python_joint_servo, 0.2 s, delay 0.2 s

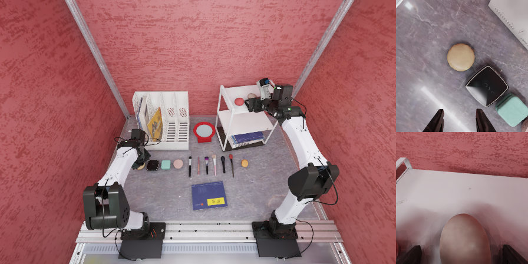R joints 4 103 109 -33 -15 -6, 523 -230 360, 85 30 -43, 33 -94 -1, 80. L joints 3 83 63 -55 -13 -41, 300 361 127, 24 25 -94, 72 -69 0, 32. Camera -110 58 884, 63 -1 -78, -1 -100 0
right.servo_j([0.068, 1.798, 1.907, -0.576, -0.258, -0.111])
right.gripper.move(0.080)
left.servo_j([0.053, 1.457, 1.105, -0.955, -0.233, -0.721])
left.gripper.move(0.032)

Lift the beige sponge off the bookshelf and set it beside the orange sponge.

right.servo_j([0.078, 1.835, 1.943, -0.540, -0.233, -0.091])
